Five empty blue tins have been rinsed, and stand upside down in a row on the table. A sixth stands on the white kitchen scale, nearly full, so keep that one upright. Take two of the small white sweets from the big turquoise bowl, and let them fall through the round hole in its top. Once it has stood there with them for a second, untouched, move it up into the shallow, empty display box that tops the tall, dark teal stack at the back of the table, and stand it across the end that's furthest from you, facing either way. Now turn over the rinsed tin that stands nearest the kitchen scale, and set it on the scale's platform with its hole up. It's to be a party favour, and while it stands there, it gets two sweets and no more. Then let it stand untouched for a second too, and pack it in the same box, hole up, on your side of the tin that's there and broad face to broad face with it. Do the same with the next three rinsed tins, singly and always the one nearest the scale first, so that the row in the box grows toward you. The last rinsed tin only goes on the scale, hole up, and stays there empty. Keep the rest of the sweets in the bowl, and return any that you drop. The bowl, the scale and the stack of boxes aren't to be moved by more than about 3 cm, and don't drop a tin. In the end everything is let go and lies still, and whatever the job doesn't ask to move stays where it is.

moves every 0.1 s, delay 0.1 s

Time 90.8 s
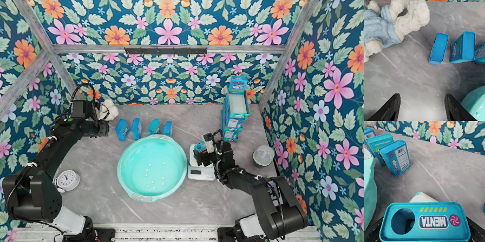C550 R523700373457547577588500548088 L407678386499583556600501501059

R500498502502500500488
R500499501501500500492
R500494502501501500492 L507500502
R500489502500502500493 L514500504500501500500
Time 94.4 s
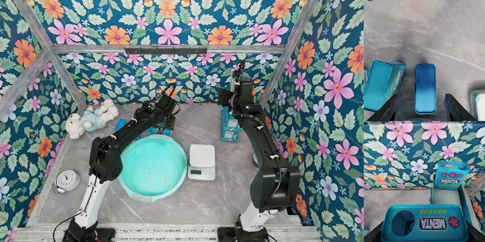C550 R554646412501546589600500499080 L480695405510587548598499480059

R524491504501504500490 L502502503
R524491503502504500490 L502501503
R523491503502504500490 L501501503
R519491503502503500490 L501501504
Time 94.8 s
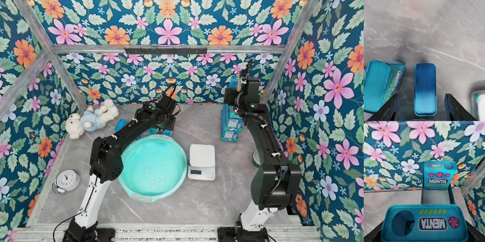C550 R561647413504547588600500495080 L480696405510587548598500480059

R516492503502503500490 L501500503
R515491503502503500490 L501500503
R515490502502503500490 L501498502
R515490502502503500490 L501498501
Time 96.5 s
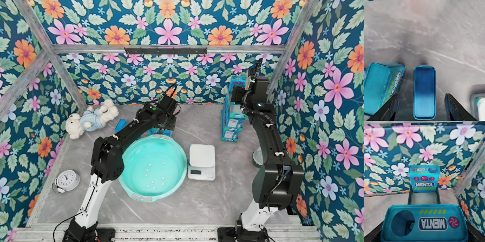C550 R569645414508545589600500491080 L480696406509587549598501481059

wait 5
R500500499
R501500499
R501499499
R502499499499501500490
R502499499
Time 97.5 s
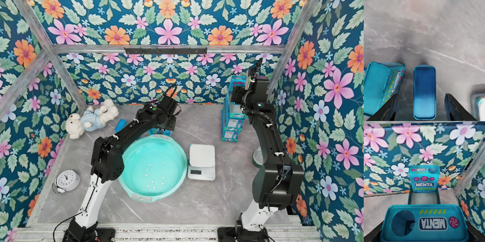C550 R569644414508545589600500491080 L480697406509587549598501481059

R502500499
R502504498
R502506498
R502506498
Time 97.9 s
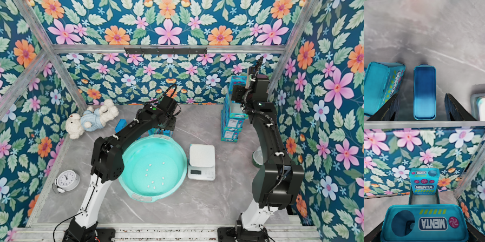C550 R569643414508544590600500491080 L480697406509587549598501481059

R501505498
R501503498
hold
hold
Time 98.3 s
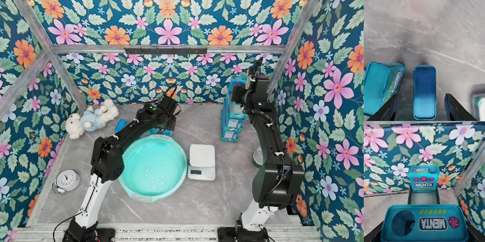C550 R569644414508545589600500491080 L480697406509587549598501481059

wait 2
R501500506
R501500511
R501500526
R502500537
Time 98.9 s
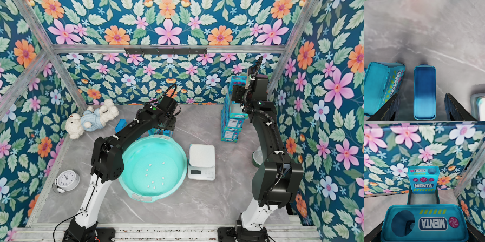C550 R570645417509546589600500490080 L480697406509587549598501481059

R502503541
R501508538
R500508523
R499510516
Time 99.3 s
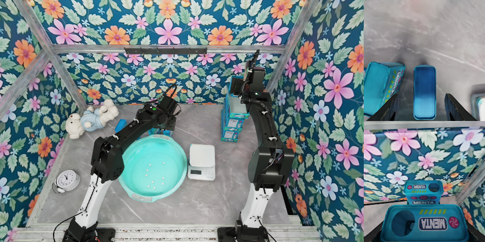C550 R571646429509545589600500490080 L480697406509587549598501481059

R499511513
R498507512
R498509512
R498508511503499500490
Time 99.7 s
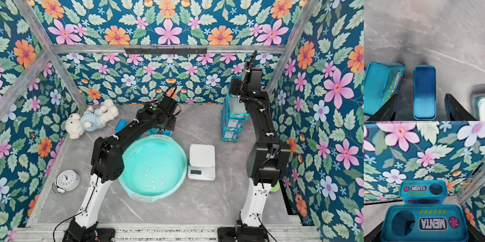C550 R571651432509548587599500490080 L480697406509587549598501481059

R498506510504499500490
R498506509504499500490
R498510508
R498512508
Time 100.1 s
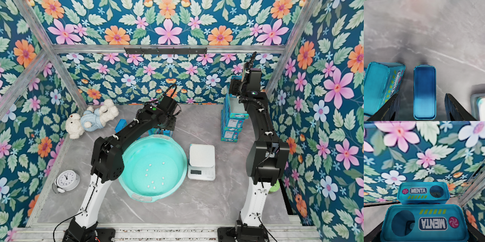C550 R571652434509546588599500490080 L480697406509587549598501481059

R497513508
R497514508
R497513507
R497512507
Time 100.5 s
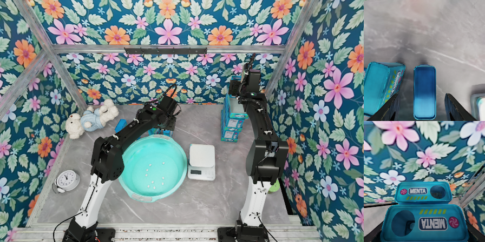C550 R571654435509546589599500490080 L480697406509587549598501481059

R497510505
R497508504
R497507504
R497506504
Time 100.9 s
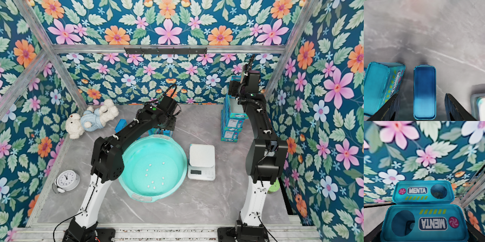C550 R571656436509546589599500490080 L480697406509587549598501481059

R497506503
R497505503
R497506503
R497504502
